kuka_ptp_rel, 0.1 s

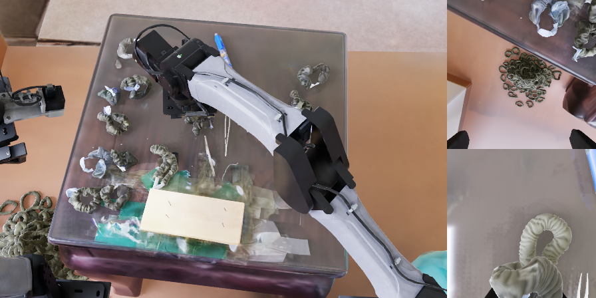R joints 49 152 144 -69 17 43, 397 79 39, 35 -4 -94, 6 -100 6, 39. L joints 14 80 71 -72 2 81, 253 372 159, 13 0 -99, -91 -39 -12, 92. Camera -88 -7 843, 44 3 -90, 5 -100 0

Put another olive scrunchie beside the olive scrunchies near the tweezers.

R: PTP_REL {A1 0.05, A2 -0.50, A3 0.05, A4 0.16, A5 0.13, A6 0.18}
R: GRIP(34.9)
L: GRIP(92.0)
